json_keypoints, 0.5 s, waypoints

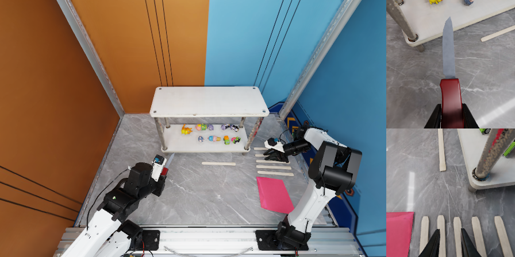R 354 -326 79, 6 71 -70, 99 -12 -4, 26. L 219 200 141, 63 -30 -71, -44 -90 0, 26. Camera -53 58 797, 64 0 -77, 0 -100 -1
{"right": {"points": [346.4, -411.3, 163.1, 330.5, -323.5, 79.6, 376.5, -329.1, 77.8]}, "left": {"points": [143.5, 236.2, 226.6, 209.3, 179.1, 140.9, 229.3, 220.3, 141.1]}}

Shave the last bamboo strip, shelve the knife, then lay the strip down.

{"right": {"points": [269.8, -399.1, 173.0, 253.9, -315.8, 85.0, 299.9, -320.5, 84.4]}, "left": {"points": [143.4, 236.0, 226.6, 214.9, 190.7, 141.0, 223.6, 208.7, 141.1]}}
